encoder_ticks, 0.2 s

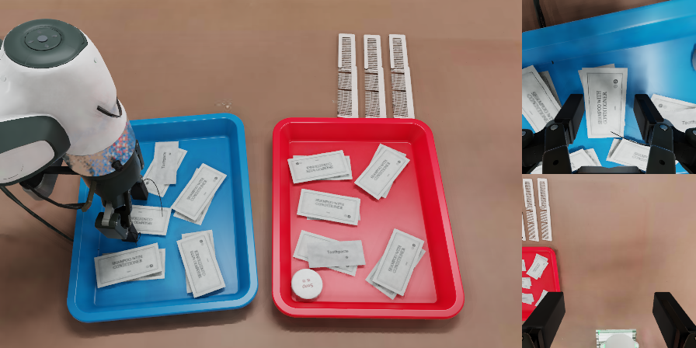R joints 2 0 3 -91 -1 89 7, 547 -479 442, -3 -1 -100, -2 -100 1, 82. L joints -15 18 -26 -142 20 158 -144, 335 196 15, 0 1 -100, 100 -10 0, 57. Camera -3 -5 702, 51 1 -86, 0 -100 -1
2070,2048,2084,1013,2036,3063,2125,82,1879,2251,1752,429,2277,3848,415,57

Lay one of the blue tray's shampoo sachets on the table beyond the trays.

2070,2048,2084,1013,2036,3063,2125,83,1876,2257,1757,424,2282,3858,409,57
